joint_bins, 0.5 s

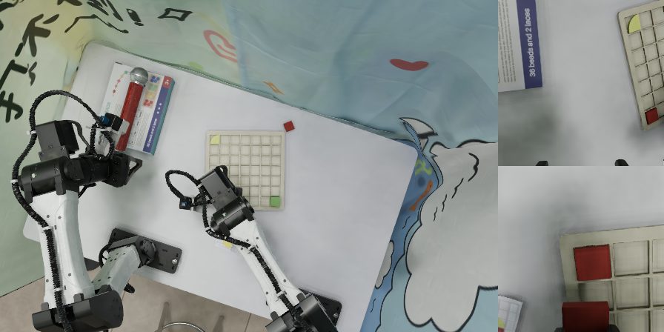R joints 53 103 70 -51 -9 -49, 189 62 55, -7 19 -98, 98 22 -3, 24. L joints 33 76 67 -76 26 29, 230 293 172, 31 -33 -89, 0 -94 34, 39. Camera 272 18 1034, 4 1 -100, 31 -95 0

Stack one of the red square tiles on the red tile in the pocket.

132 137 127 138 129 117 52 128 128 128 128 128 128 107
